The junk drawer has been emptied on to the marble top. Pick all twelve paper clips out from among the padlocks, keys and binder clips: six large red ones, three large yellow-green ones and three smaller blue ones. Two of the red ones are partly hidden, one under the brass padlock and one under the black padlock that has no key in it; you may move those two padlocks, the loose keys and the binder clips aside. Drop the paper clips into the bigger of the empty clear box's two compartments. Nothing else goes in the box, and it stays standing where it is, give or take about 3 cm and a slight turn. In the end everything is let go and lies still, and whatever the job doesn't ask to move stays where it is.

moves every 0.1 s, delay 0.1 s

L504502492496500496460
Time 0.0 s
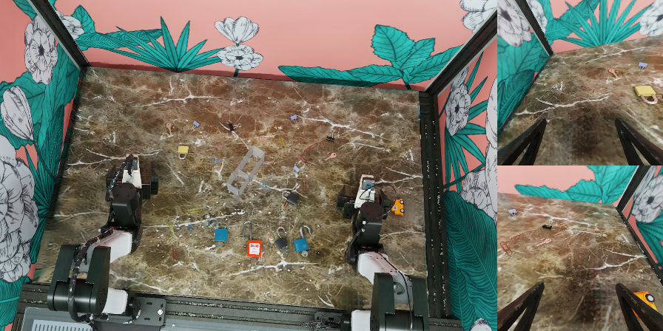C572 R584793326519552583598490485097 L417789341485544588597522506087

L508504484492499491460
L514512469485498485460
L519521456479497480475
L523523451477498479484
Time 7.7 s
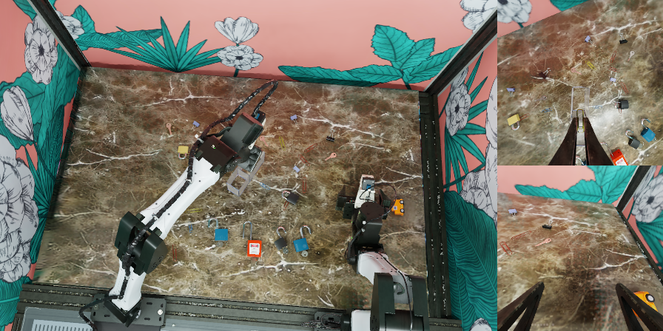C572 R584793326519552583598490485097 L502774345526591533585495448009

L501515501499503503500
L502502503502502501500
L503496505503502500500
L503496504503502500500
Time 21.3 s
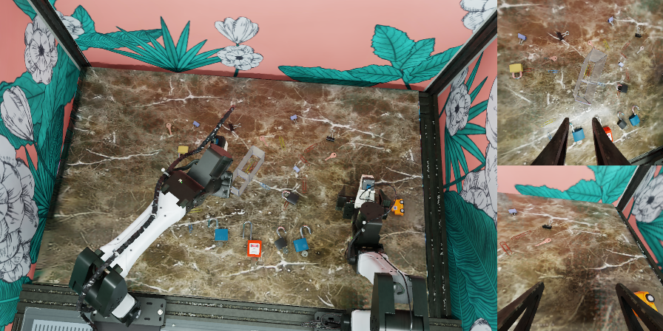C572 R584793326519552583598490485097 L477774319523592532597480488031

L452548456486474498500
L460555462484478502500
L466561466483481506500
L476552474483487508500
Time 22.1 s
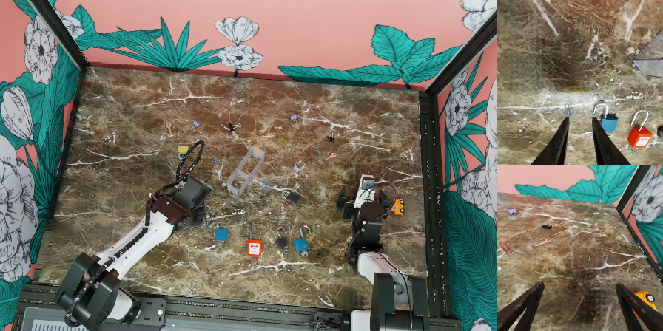C572 R584793326519552583598490485097 L462795304509598515598488516031

L491513489494498503500
L491513489494498503500
L491513489494498503500
L492511491495498503500
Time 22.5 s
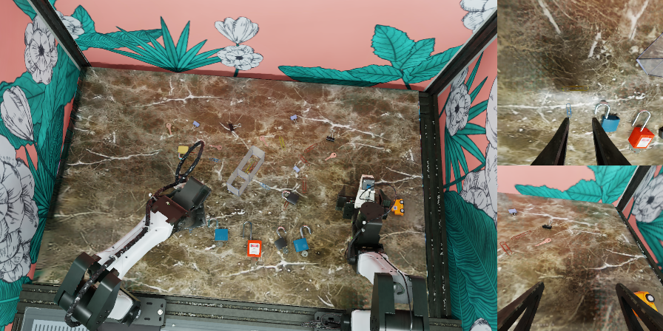C572 R584793326519552583598490485097 L461796303508599513598489517031

L495507493496499502500
L497503496
L499501498
hold
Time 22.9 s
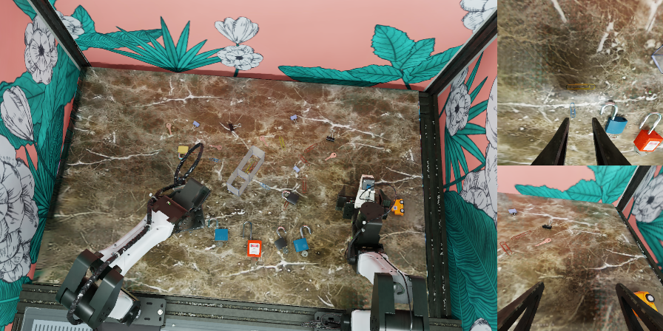C572 R584793326519552583598490485097 L460798302507599510598491518031

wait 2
L498505499498500501500
L496509498497500503500
L495516495494500504500
L494520493493501505500
L495518494494501505500
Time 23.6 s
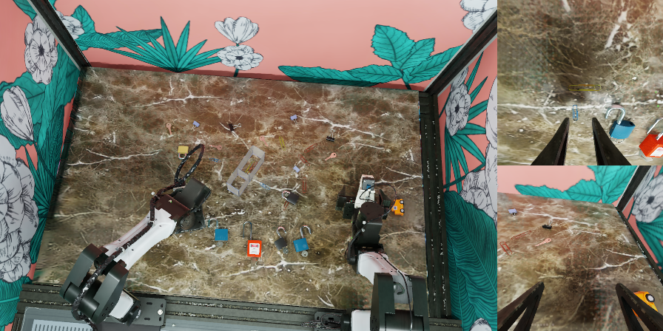C572 R584793326519552583598490485097 L459802301503600505598496519031

L496514495495501504500
L497509497497501502500
L498507498498501502500
L499504499
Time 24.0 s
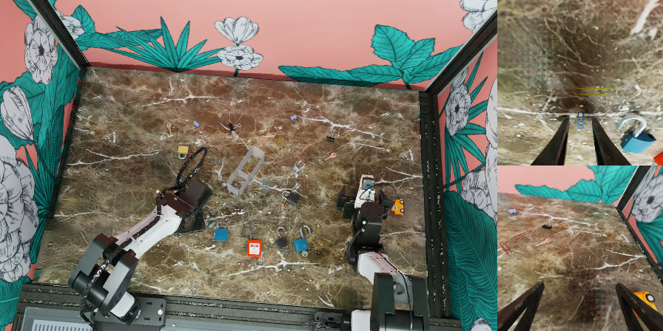C572 R584793326519552583598490485097 L458806299500600500598500519031

L499504499
L499504499
L499504499
L499504499
L499504499
L499504499
L499504499
L499504499
L499504499
L499504499
L499504499
L499504499
L499504499499501501475
L499504499499501501475
L499504499499501501488
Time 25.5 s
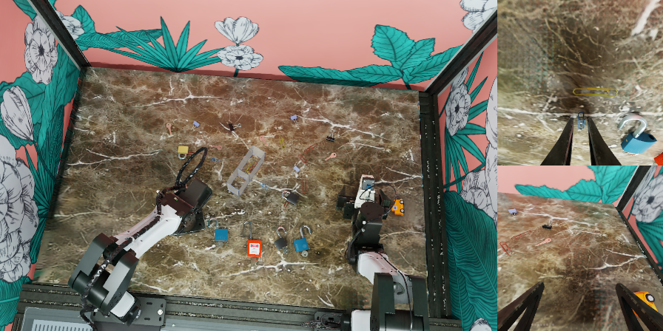C572 R584793326519552583598490485097 L458806299500600500598500519007

L499503498
L499503498
L499504498
L500488500504506498500
L502472502508511495500
L515442517518519490500
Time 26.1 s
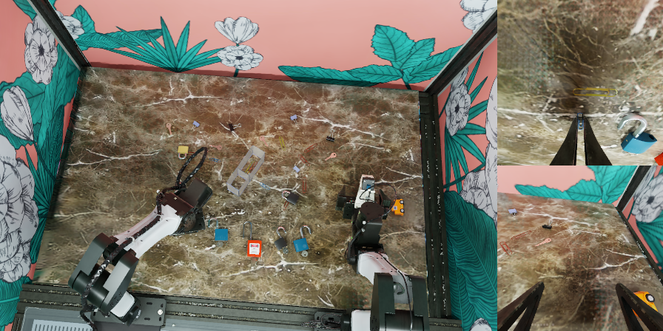C572 R584793326519552583598490485097 L457806298500600500599500516008

L529414533526525486500
L541411545527527487500
L546422548524527491500
L549441546518527496500
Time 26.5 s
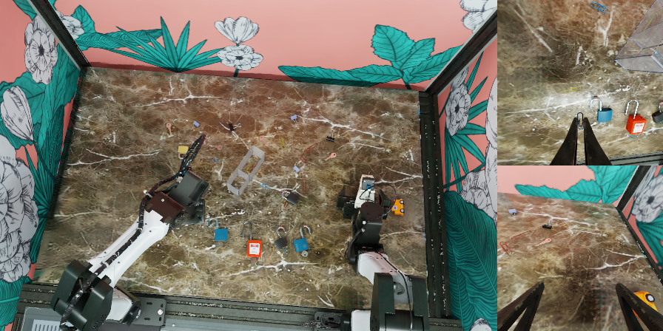C572 R584793326519552583598490485097 L467781311516596523599485493008

L551452545515527500500
L553460549515526501500
L555462550516526501500
L555470551515524501500
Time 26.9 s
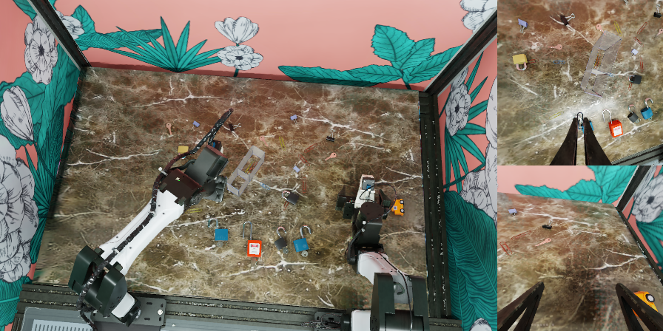C572 R584793326519552583598490485097 L483771327522593530594488468008

L556478551514522501500
L551487546513518501500
L547492541511515500500
L529508522505511502500
